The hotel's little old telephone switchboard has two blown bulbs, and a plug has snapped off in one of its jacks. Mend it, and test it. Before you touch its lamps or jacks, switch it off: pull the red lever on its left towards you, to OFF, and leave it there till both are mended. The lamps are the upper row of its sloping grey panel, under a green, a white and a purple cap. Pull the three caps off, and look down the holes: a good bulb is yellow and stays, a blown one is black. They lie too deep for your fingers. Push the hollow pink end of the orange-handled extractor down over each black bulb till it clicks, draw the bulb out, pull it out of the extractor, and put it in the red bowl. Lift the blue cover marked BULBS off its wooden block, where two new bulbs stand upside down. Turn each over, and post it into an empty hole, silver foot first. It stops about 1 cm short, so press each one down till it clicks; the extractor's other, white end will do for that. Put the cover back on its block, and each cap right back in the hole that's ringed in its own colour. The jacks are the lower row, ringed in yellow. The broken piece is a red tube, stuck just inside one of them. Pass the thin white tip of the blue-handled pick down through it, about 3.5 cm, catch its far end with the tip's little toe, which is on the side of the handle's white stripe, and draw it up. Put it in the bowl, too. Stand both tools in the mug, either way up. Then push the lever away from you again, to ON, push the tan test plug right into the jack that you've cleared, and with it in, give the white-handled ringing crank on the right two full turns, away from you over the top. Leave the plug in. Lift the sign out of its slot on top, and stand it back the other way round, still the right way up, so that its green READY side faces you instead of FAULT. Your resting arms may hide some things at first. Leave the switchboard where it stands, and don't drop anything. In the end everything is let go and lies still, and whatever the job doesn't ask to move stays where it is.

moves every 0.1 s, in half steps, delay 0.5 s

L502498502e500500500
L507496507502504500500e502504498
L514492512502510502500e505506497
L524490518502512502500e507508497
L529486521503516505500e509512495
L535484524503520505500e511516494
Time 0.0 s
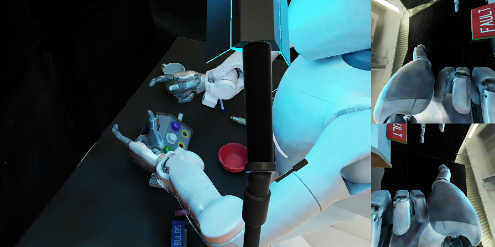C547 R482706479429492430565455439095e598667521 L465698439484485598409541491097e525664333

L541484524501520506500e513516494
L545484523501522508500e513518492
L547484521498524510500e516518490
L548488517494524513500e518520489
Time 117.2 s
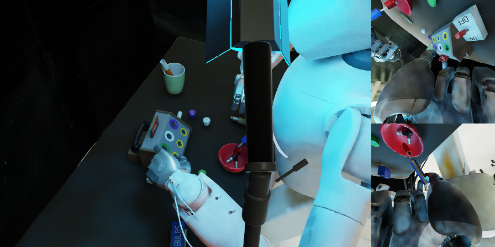C547 R553710439504588452549540577013e614649531 L491713419512571569405487529035e551669308

R492506523460548472490
R494508523460548472490
R497510522460548472490
R500506510478526485490
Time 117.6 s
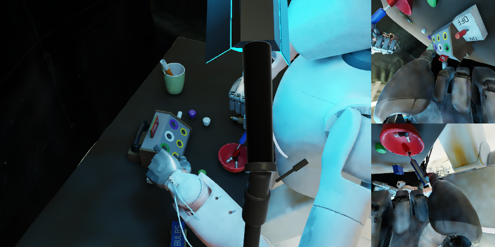C547 R549709442498568427579546540013e618650531 L491713419512571569405487529035e551669308

R502504500496504497490
R503484505
R507470509
R506466511
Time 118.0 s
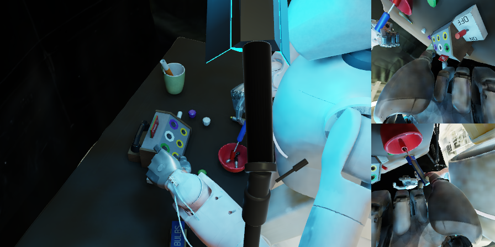C547 R547711448479544413595532493013e624653531 L491713419512571569405487529035e551669308

R507466509
R506466511
R506466511
R505482507
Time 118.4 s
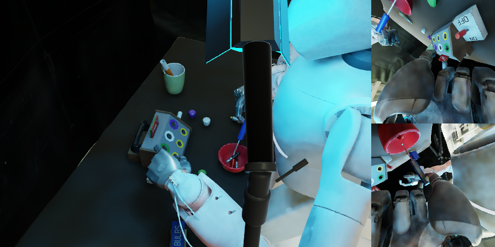C547 R548708449478543412595530491013e627652531 L491713419512571569405487529035e551669308

R502496502
hold
hold
R473494534503512492490
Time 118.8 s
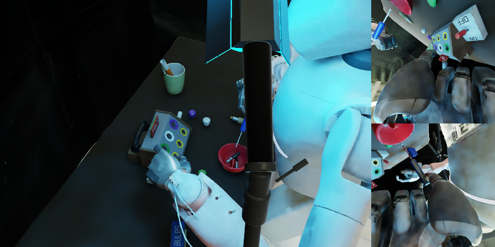C547 R549700451478543412595530491013e632648531 L491713419512571569405487529035e551669308

R447488571504522484490
R441484582506524485490
R439484580506526485490
R439484580506526485490
R439486580506526485490
